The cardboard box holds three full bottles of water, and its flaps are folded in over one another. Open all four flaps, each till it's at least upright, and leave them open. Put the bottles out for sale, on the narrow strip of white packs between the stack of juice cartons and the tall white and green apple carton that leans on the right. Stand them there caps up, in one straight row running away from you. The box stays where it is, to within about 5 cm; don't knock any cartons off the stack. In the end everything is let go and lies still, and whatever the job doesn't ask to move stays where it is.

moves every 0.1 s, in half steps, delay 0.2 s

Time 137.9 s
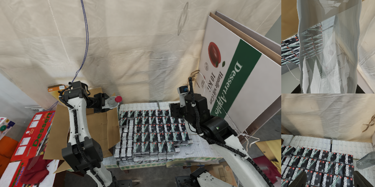C548 R539625347485552584598500518071 L452642360561567541493453588057

R453464486502488500500 L605420475502510452490
R451466483502488500500 L601434477498508452490
R457466486502490500500 L589436477500508456490
R453466486502488500500 L589440479500508454490
R451466485502488500500 L589442481498508452490
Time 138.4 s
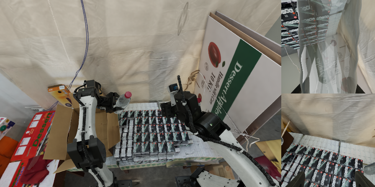C548 R527622346476552582596500528074 L470643359573562530489468594057

R455468486504488500500 L581442480500508454490
R453468486502488500500 L581444480498508454490
R455468486502488500500 L575444482496508454490
R455464488504490502500 L569448484496508454490
R475472487502494500500 L553436485502506460490
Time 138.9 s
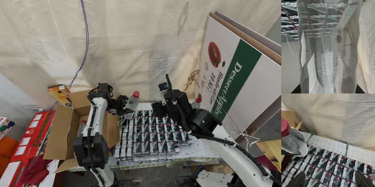C548 R515619345469552579593500537074 L484651358580556519487485598057

R483476487502494500505 L545438488504506460490
R485474489502494500505 L539440490504506462490
R481474489502494500500 L537442488504508462490
R481476489502494500500 L535442486504508464490
R485480487 L533438486504510464490
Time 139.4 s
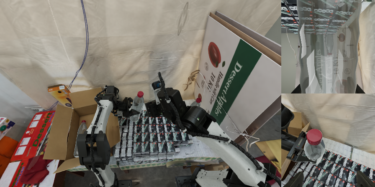C548 R509616344465552578591500541079 L490655358584552516485495599057

R491482488502496500500 L529436485506510466490
R493478488 L529434485506510466490
R493478490502496500500 L529432483508508466490
R491476489 L529432481506508464490
R495480490 L523430481508508466490
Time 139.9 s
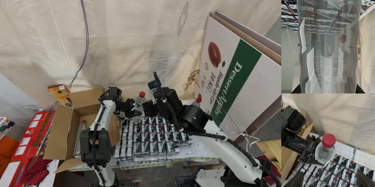C548 R504615344462552577590500544079 L494659359586550512485503599057

R499484490 L519422483512510467490
R503484490 L515418485514510469490
R505484490 L515418483514510469490
R505484490 L515418483514510471490
R505484490 L515418483516510471490
